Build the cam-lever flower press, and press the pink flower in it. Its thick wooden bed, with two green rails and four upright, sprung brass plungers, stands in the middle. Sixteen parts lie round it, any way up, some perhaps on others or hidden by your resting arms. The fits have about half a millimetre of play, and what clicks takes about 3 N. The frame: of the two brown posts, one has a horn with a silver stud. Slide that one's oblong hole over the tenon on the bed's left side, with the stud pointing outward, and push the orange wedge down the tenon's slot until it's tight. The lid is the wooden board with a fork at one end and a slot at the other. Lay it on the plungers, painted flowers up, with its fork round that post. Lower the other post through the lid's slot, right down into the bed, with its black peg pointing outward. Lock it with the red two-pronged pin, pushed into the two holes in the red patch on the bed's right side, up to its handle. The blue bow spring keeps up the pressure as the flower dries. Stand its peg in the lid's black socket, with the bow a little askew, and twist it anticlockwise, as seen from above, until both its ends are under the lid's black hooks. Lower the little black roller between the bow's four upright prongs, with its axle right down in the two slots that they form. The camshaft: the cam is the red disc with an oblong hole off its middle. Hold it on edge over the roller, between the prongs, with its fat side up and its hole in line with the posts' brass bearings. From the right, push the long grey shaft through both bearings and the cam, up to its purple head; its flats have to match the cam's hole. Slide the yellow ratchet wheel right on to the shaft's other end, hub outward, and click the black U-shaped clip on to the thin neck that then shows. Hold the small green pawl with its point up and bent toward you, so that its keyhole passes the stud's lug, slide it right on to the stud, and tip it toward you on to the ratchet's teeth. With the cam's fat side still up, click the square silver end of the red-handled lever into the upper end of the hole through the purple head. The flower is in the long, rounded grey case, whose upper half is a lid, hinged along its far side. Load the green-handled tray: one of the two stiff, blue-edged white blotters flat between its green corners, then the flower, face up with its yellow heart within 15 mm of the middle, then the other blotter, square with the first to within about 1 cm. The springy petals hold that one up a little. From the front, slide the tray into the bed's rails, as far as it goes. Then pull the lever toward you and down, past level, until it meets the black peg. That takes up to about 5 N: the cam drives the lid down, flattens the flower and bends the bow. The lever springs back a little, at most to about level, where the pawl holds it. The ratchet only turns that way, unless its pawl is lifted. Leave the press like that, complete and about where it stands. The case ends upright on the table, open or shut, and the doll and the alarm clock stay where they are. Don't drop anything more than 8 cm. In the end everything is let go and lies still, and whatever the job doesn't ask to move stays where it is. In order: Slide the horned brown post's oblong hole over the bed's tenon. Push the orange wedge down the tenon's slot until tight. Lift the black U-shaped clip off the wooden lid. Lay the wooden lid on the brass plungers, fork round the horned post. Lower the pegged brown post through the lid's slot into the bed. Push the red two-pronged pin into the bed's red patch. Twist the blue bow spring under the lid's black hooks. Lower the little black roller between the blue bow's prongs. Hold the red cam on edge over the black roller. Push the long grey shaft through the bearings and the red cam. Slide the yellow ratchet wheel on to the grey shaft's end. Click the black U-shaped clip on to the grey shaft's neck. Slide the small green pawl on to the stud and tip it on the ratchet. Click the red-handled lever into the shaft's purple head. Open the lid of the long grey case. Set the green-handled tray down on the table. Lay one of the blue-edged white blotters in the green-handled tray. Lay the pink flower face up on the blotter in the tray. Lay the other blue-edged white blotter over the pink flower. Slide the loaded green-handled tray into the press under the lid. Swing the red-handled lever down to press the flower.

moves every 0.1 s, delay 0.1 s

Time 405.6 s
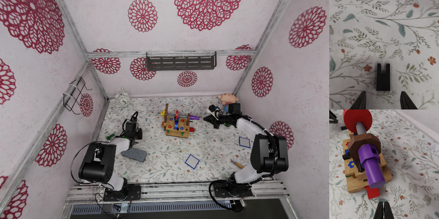C550 R562682380424550542548498588000 L450711378504569572600499495041

L498524506
L499519507
L500515508
L499511506
L499510506
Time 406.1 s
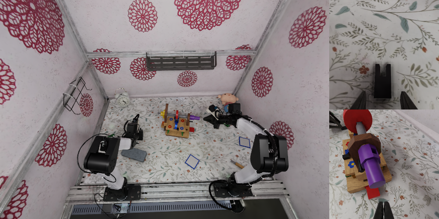C550 R562682380424550542548498588000 L450718380504570572600500495041

L499510506
L499513506
L499513506
L499510506
L499506506
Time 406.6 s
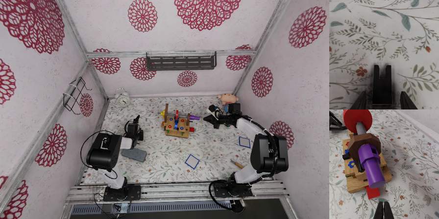C550 R562682380424550542548498588000 L450721380504570571600500494041

L499503505
L498503505
L498504504
L498504504
L499503504
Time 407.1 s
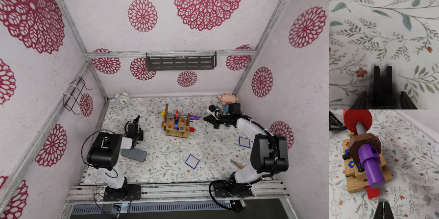C550 R562682380424550542548498588000 L449721381504570571600500495041

L500501503
L501499502
hold
hold
hold
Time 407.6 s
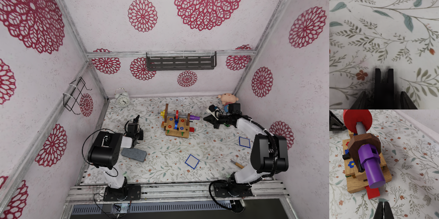C550 R562682380424550542548498588000 L450721382504570571600499495041

hold
L500501500500500500460
L500501500500500500460
L500501500500500500478
L499501499500500500478
L499501499499500500478
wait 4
L502488499
L504475500
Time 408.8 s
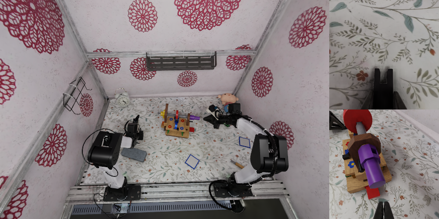C550 R562682380424550542548498588000 L449721382504570571600499495023

L512464500499499493490
L519455502499497486490
L524456500497494479490
L529462496494494475490
L530465490492493474490
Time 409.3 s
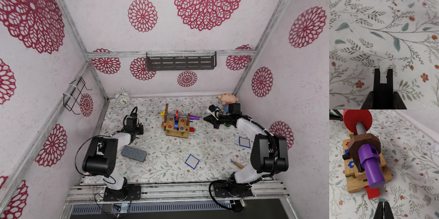C550 R562682380424550542548498588000 L454706385511569572599485499023

L530465487490493473490
L530461485490492472490
L530458483489492472490
L529458480488492472490
L529458477487492473490
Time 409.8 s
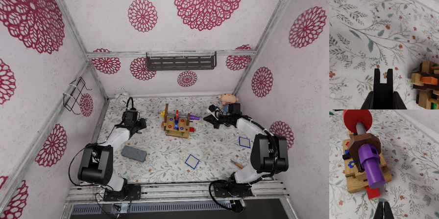C550 R562682380424550542548498588000 L464692383527569567589456510023

L527458473486492473490
L526457470485492474490
L525456467484492474490
L524456466484493474490
L523460465482493475490
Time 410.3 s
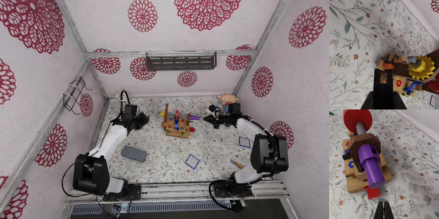C550 R562682380424550542548498588000 L472675376542568560570434526023

L522462465481493476490
L521467468481493476490
L521469471480494477490
L519475479480493477490
L518478487480493477490
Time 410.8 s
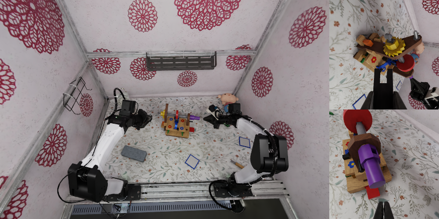C550 R562682380424550542548498588000 L479662368555565552547424546023

L518491501479494478490
L519503513477494478490
L517514523478495480490
L514517526482495482490
L513511526487496484490
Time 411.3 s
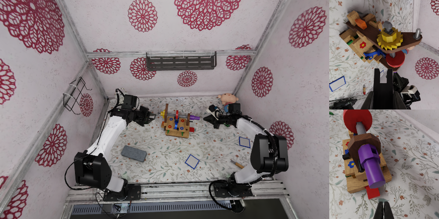C550 R562682380424550542548498588000 L484666374566564539526432568023

L510500518493497488490
L509497516496498489490
L507497514497499491490
L507501514497499492490
L506504513497499493490
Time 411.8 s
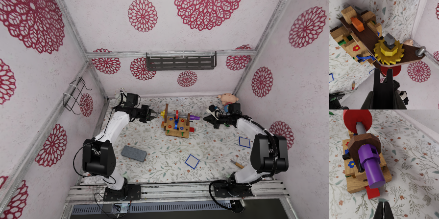C550 R562682380424550542548498588000 L487670381571560536516436575023

L505502509497499493490
L505500508498500494490
L504500507499500495490
L504500506499500496490
L504500506499500497490
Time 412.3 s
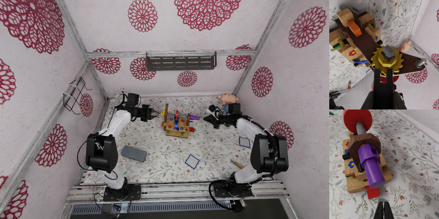C550 R562682380424550542548498588000 L487673384573558535513437577023

L504500505499500497490
L503498504500500497490
L503496502
L503495500
L503496500
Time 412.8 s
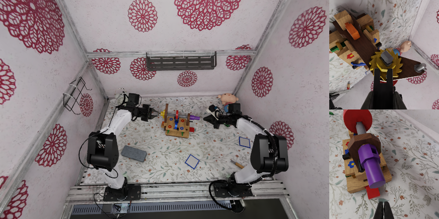C550 R562682380424550542548498588000 L488674386573558536513437576023

L502496499
L502497499
L502497499
L501498499
hold
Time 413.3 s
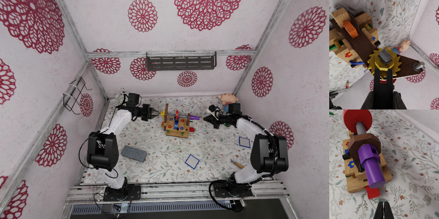C550 R562682380424550542548498588000 L488673386574557535512437577023

hold
hold
hold
L500499499501502499490
L500499498502504498490
L500499499502503498490
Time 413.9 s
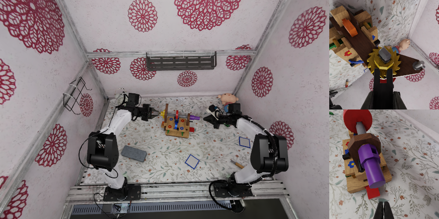C550 R562682380424550542548498588000 L488673386576556535511437577023

L501501499502503499490
L502503499
L502505499
L501505499
L501506499
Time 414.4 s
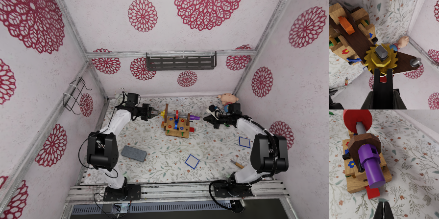C550 R562682380424550542548498588000 L488672386577554535511435576023

L501506499
L501506499
L501506499
L501506499
L501505499
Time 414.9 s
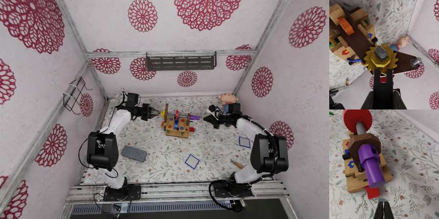C550 R562682380424550542548498588000 L488672386577554534512435575023

L501503499
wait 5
L501502501500501500490
L502504502
L502505503
L502504504
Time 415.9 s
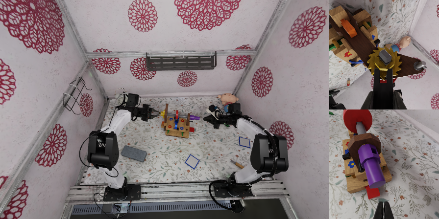C550 R562682380424550542548498588000 L488675386577555533513436576023

L502502504
L501502504
L501502504
L501502504
L501501503
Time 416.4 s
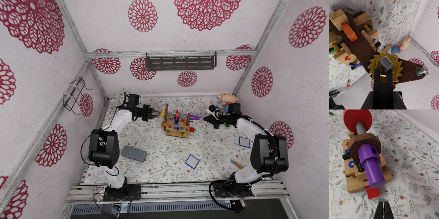C550 R562682380424550542548498588000 L489676387577555533513436576023

L501499502
L501498501
L501498501
L501498501
L501498501
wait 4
L501498501
L501498501
L501498501
hold
hold
